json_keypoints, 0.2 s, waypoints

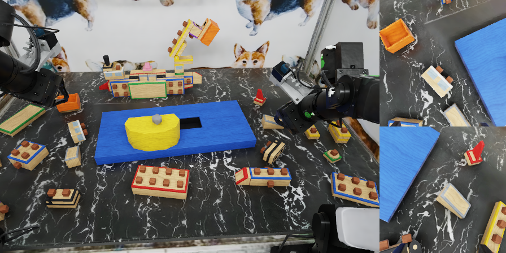R 301 -305 125, 69 14 -71, 48 -82 31, 57. L 322 253 190, 62 -12 -78, -32 -94 -11, 60. Camera -158 -35 505, 74 -4 -67, -6 -100 0
{"right": {"points": [218.2, -321.3, 210.1, 282.7, -272.8, 113.2, 319.8, -336.2, 136.8]}, "left": {"points": [248.1, 267.6, 283.4, 309.5, 215.8, 185.7, 335.1, 291.1, 194.6]}}

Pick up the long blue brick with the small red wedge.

{"right": {"points": [212.5, -320.5, 221.5, 260.7, -269.9, 116.6, 308.2, -326.0, 139.7]}, "left": {"points": [214.9, 268.7, 309.5, 255.3, 211.1, 204.4, 287.7, 284.0, 207.3]}}
